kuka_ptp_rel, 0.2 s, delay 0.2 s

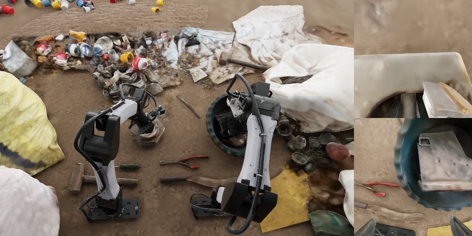R joints -19 73 83 -83 -10 -29, 239 -258 244, 32 8 -94, 22 -98 -1, 91. L joints -14 111 74 -47 15 43, 355 84 38, 6 -27 -96, -84 -53 10, 18. Camera -145 -21 901, 55 -3 -83, -3 -100 2

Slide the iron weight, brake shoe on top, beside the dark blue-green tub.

R: GRIP(91.8)
L: PTP_REL {A1 -0.63, A2 0.44, A3 0.37, A4 -0.06, A5 -0.35, A6 0.39}
L: GRIP(0.0)
